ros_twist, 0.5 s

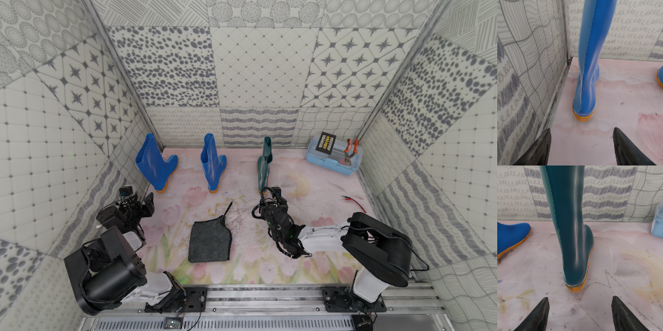R 344 -33 117, 96 8 -27, 8 -100 -3, 61. L 338 495 128, 96 10 -27, 10 -99 1, 61. Camera -43 64 801, 63 -1 -77, 0 -100 1

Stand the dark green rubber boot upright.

right_twist: {linear: {x: -0.014, y: -0.008, z: 0.003}, angular: {x: -0.03, y: 0.05, z: 0.01}}
right_gripper: {position: 0.062}
left_twist: {linear: {x: 0.000, y: 0.000, z: 0.000}, angular: {x: 0.00, y: 0.00, z: 0.00}}
left_gripper: {position: 0.062}
